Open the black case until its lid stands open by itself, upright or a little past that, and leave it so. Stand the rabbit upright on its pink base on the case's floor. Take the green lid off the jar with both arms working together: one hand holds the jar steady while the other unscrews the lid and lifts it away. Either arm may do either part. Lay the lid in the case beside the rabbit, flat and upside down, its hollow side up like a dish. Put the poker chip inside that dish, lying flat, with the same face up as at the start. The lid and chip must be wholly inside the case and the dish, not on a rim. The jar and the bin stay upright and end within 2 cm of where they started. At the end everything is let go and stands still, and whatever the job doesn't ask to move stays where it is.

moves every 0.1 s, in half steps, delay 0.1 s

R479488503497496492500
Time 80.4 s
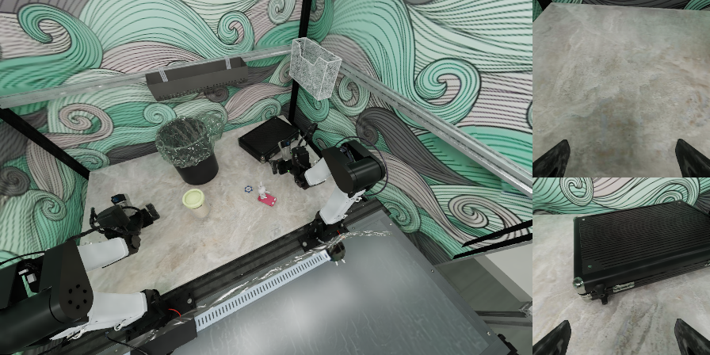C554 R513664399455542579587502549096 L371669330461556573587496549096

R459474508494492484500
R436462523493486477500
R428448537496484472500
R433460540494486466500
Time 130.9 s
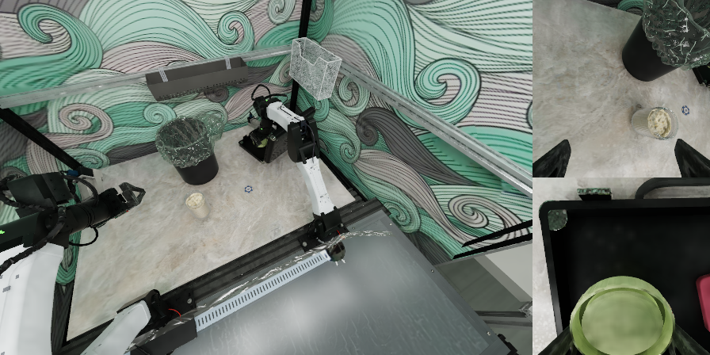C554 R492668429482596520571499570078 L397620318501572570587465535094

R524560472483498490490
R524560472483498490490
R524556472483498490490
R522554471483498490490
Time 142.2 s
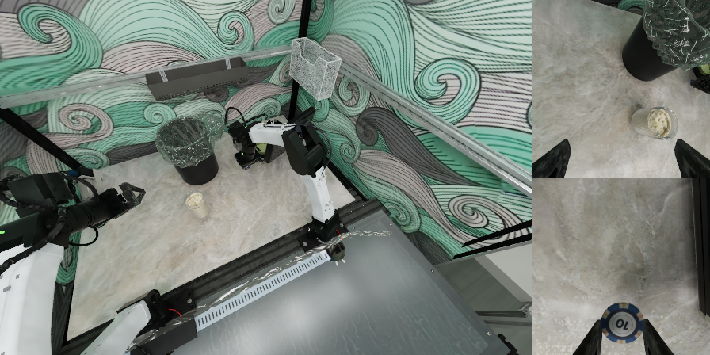C554 R474670393483597518582504557039 L397620318501572570587464535094

R503458580499496497500
R510458578500494496500
R531460572503488495500
R549466565503482495500
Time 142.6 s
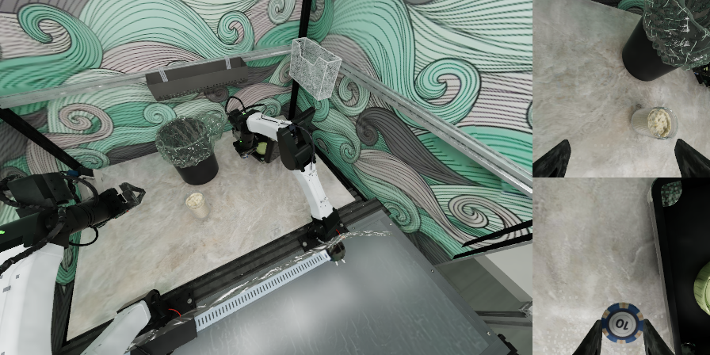C554 R472667408483597519583504556039 L397620318501572570587464535094

R562468557503480495500
R565468559503478497500
R562468553504478500500
R552470540505478503500
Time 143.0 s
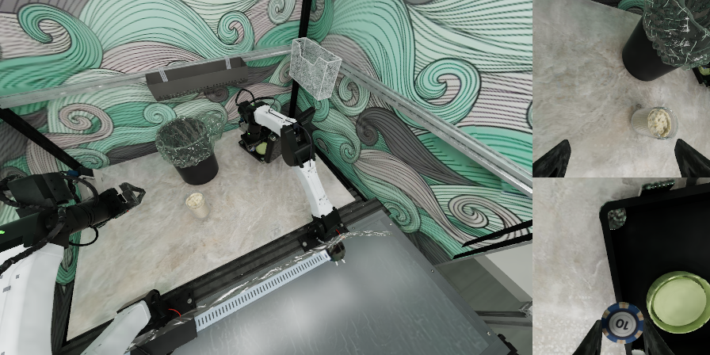C554 R482666418485597518580501560039 L397620318501572570587464535094

R541472530505478503500
R523472522505482503500
R517474516505484504500
R515476516505486504500
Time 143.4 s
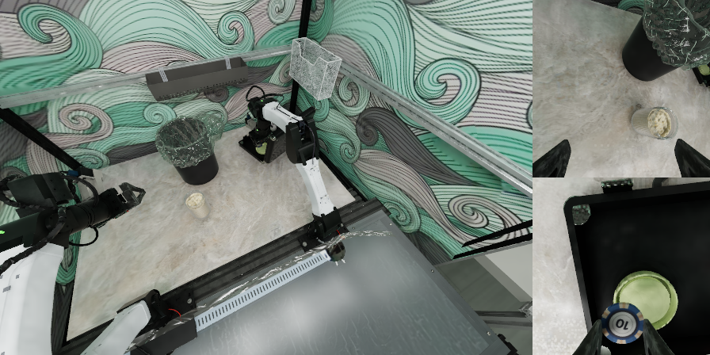C554 R489666423484597517576500565039 L397620318501572570587464535094

R515480516505488504500
R517480516505490504500
R515482516505492504500
R513482515506492505500
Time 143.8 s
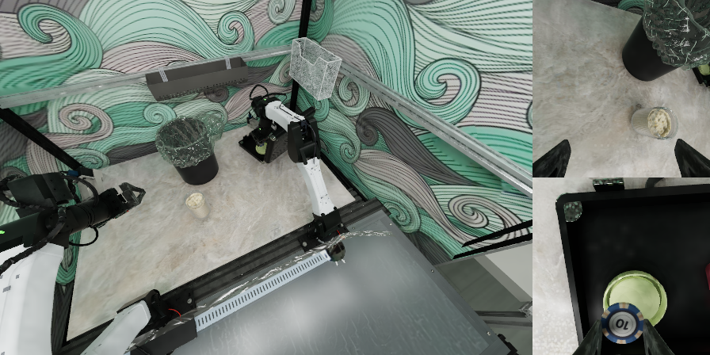C554 R492666425483597517573501568039 L397620318501572570587464535095

R513484515506492505500
R511484514506492505500
R506480511505494504500
R500478509505494504500
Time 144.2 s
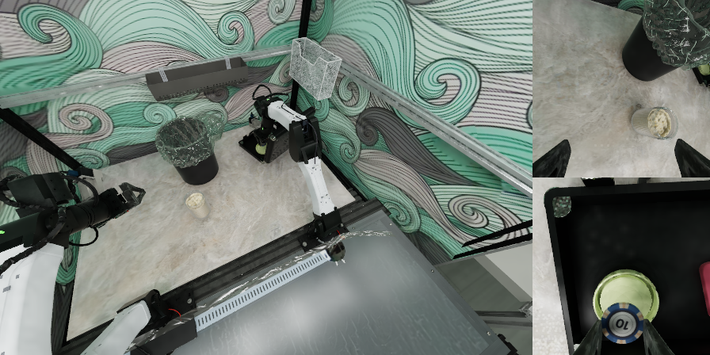C554 R494666426483597517572500569039 L397620318501572570587464535095

R497478507505496504500
R497476507505496504500
R497476507506496505500
R497476505505496504500
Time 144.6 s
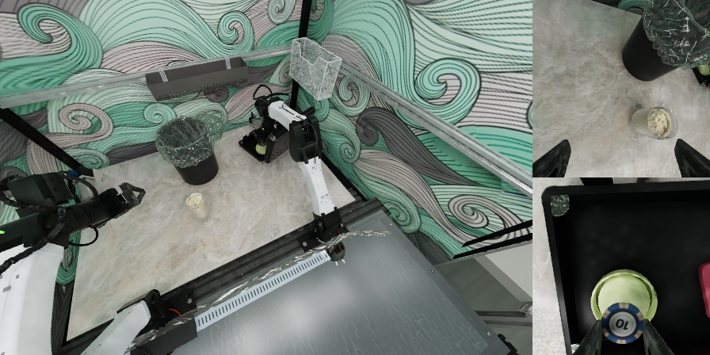C554 R494666427483597517571501570039 L397620318501572570587464535095

R498480504
R500480504
R501484503
R501490498
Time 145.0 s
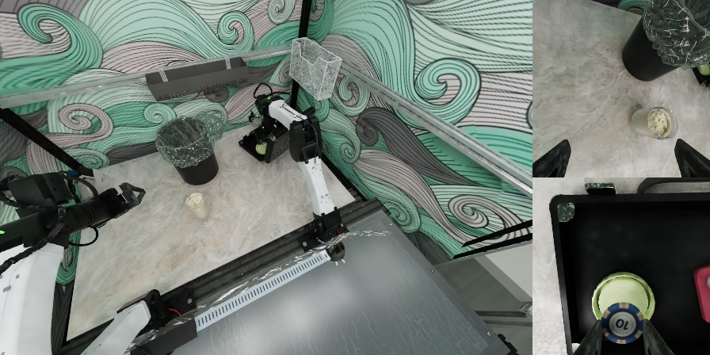C554 R494665427481597518570501571039 L397620318501572570587464535095

R501490498
R501490498
R500490500
R500490500
R500490500
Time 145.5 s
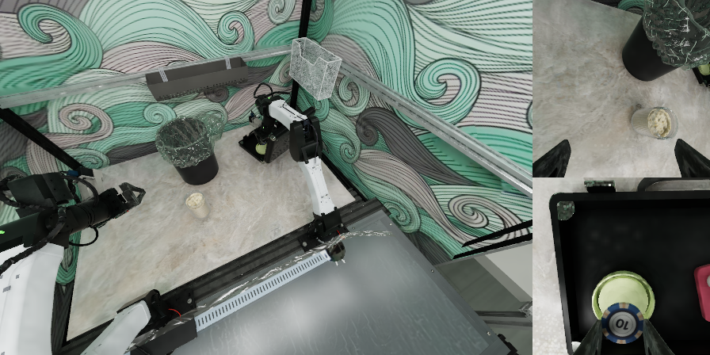C554 R494665427481597517570501571039 L397620318501572570587464535095

R499492502
R499492502
R499492502
R500494500
R500494500
R500496500
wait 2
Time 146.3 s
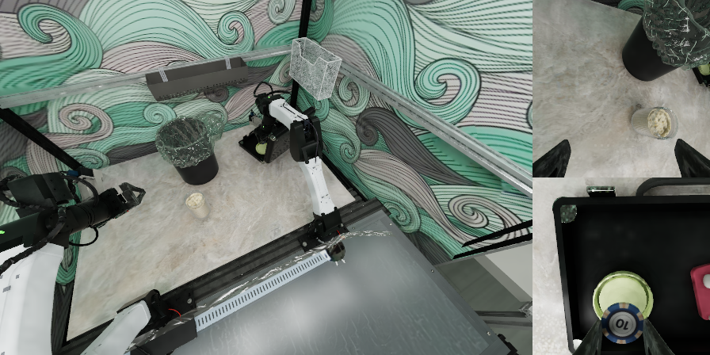C554 R494664427481596518570501571039 L397620318501572570587464535095

R500504500
R500504500
R500504500
R500504500
R500504500
R500504500
R499530502
R501554503
R499570502
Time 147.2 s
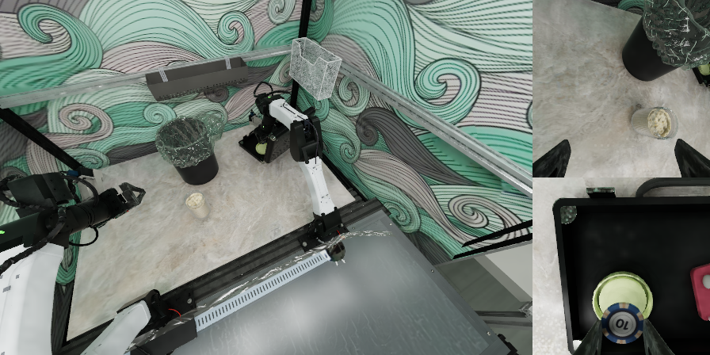C554 R494665427481596518570501571039 L397620318501572570587464535095

R500568504
R495548511
R494538513505502503500
R495526511
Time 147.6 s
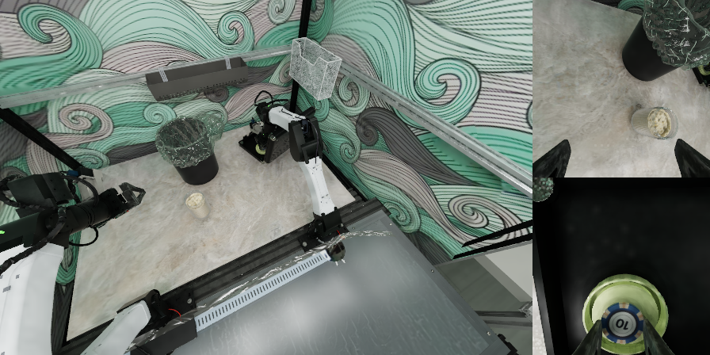C554 R495674426481597517570501571039 L397620318501572570587464535095

R498522508
R498516504502500501514
R499514502500500500508
R500514500
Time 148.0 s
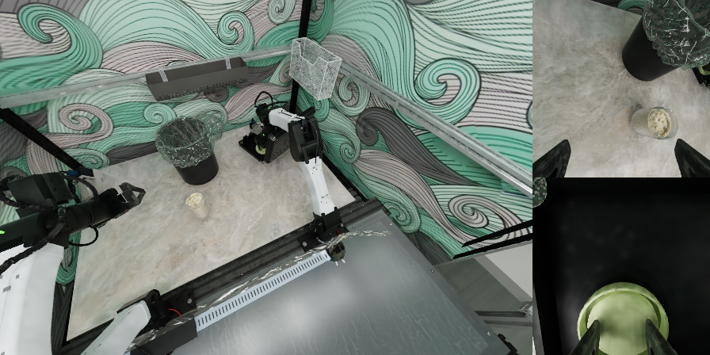C554 R494676427480596519570500571046 L397620318501572570587464535095

R500512500
R501512498
R503512497
R503512497
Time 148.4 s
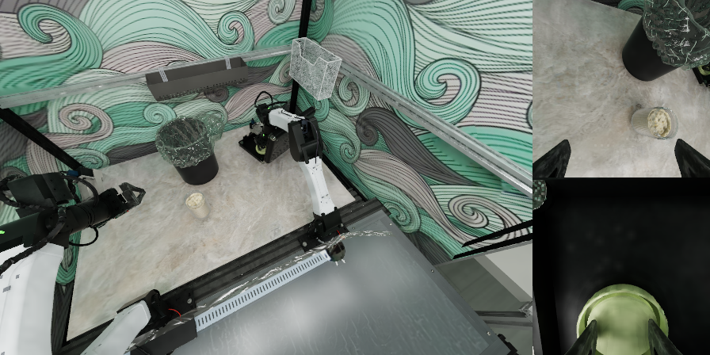C554 R494676428480596519570500571047 L397620318501572570587464535095

R503488499
R500466500
R500432500
R499402502
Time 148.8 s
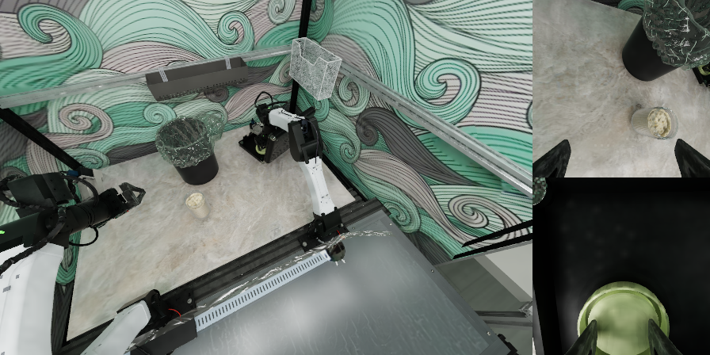C554 R494674427480596519570500571047 L397620318501572570587464535095

R503388497
R508392488495500497500
R512442479489500495500
R514496475484500492500
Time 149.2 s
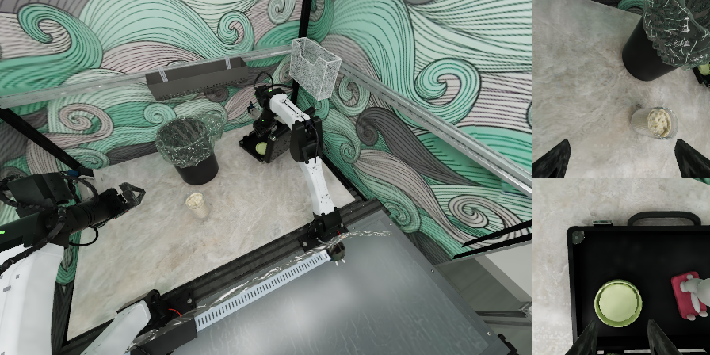C554 R492652431477593527570497571047 L397620318501572570587464535095

R516540470478500490500
R512544479482502492500
R508532488487502494500
R505526494491500496500
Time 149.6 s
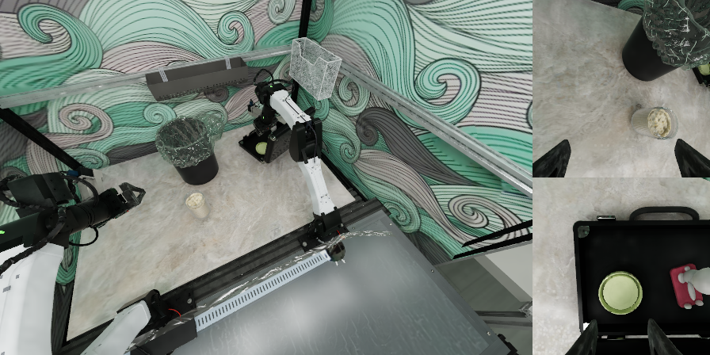C554 R493651429479595522570499571047 L397620318501572570587464535095

R503524495493500497500
R501514498
hold
R499494502
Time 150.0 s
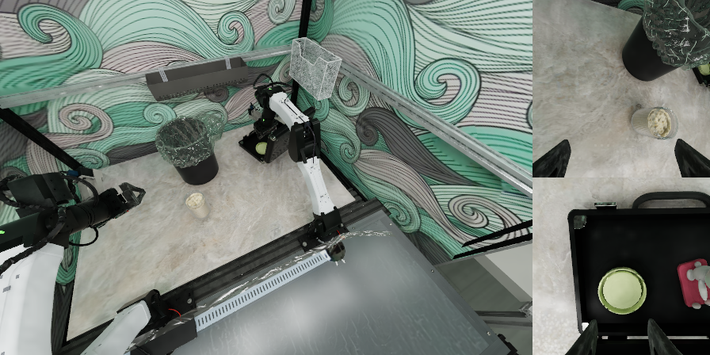C554 R494655428481596518570501571047 L397620318501572570587464535095

R499494502
R499494502
R499494502
R499494502
R499494502
R499494502
R499494502
R499494502
R499494502
R499496502
R499496502
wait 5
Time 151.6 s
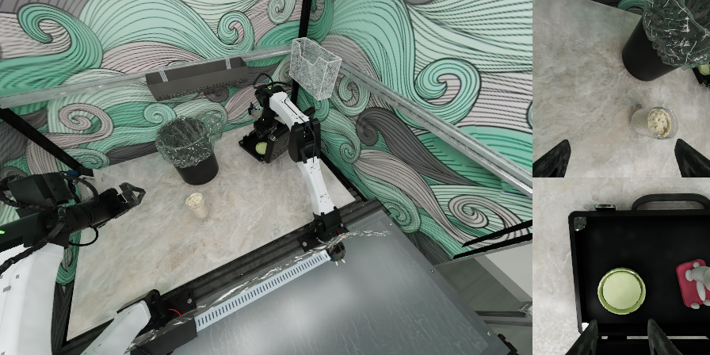C554 R494655428480596519570500571047 L397620318501572570587464535095

hold
hold
hold
hold
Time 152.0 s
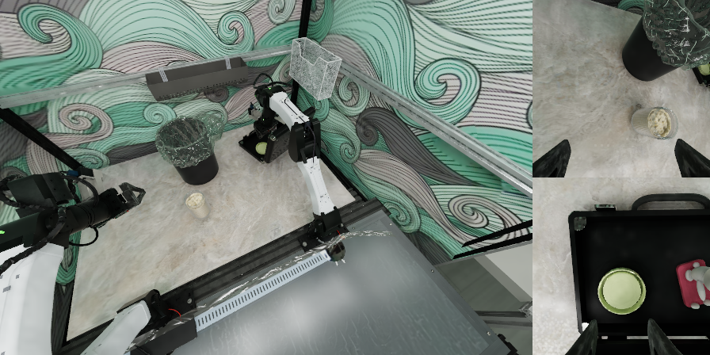C554 R494655428480596519570500571047 L397620318501572570587464535095

done
